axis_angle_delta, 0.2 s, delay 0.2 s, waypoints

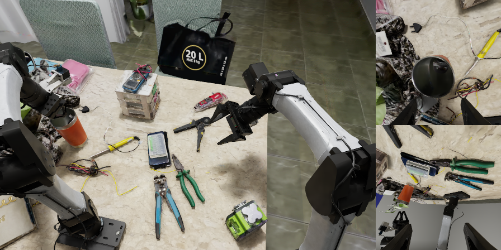R 302 -17 216, -20 66 -72, -81 -53 -26, 69. L 273 498 221, 30 7 -95, -25 -96 -15, 59. Camera -104 -17 778, 59 13 -80, 21 -98 0

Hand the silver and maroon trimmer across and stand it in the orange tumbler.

right position: 0.0 0.1 0.0; rotation: -0.34 0.93 -0.15 0.8; gripper: 7.0
left position: 0.2 0.1 0.3; rotation: 0.11 -0.99 -0.06 1.5; gripper: 6.0
